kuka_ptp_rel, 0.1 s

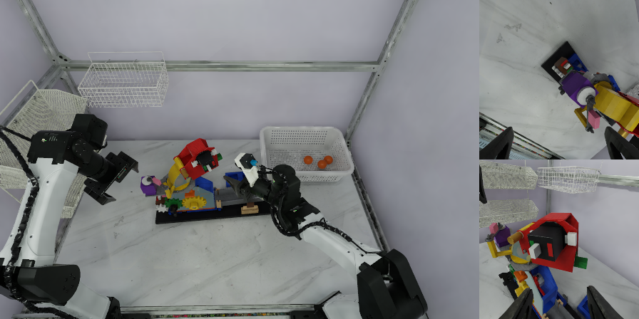R joints 28 79 49 21 -22 -9, 357 -37 274, 63 77 -14, 78 -62 12, 53. L joints -4 91 112 -94 7 -60, 303 267 291, 28 -14 -95, 77 -55 31, 89. Camera -120 -41 891, 65 -2 -76, -2 -100 1

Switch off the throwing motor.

R: PTP_REL {A1 0.51, A2 0.89, A3 0.47, A4 0.23, A5 0.24, A6 0.03}
R: GRIP(53.8)
L: PTP_REL {A1 0.62, A2 -1.65, A3 -1.52, A4 0.85, A5 -0.34, A6 4.43}
L: GRIP(89.6)
